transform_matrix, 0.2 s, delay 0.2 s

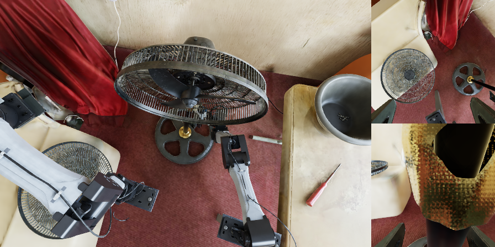R 448 148 -195, 1 100 -3, 100 -1 1, 79. L 98 490 311, 24 44 -87, 87 -49 0, 92. Camera 52 23 799, 32 11 -94, 32 -95 0
right matrix: -0.015 1.000 0.009 0.448 0.032 -0.009 0.999 0.148 0.999 0.015 -0.032 -0.195; gripper: 0.079
left matrix: 0.431 0.869 0.243 0.098 0.752 -0.495 0.436 0.490 0.499 -0.005 -0.867 0.311; gripper: 0.092

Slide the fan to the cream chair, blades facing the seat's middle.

right matrix: 0.016 0.999 0.044 0.451 0.042 -0.044 0.998 0.141 0.999 -0.014 -0.043 -0.209; gripper: 0.080
